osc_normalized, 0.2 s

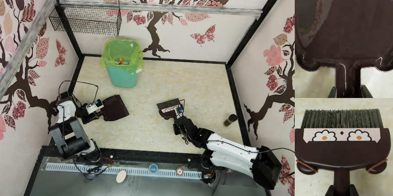R 207 -142 82, 69 26 -67, 36 -93 0, 21. L 216 331 78, 28 -45 -85, -86 -51 -1, 29. Camera -177 28 983, 51 1 -86, 5 -100 2

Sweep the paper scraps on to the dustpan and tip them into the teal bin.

[0.017, 0.022, -0.010, 0.039, -0.040, 0.001, 1.00, 0.014, 0.008, -0.042, 0.017, -0.019, 0.001, 1.00]
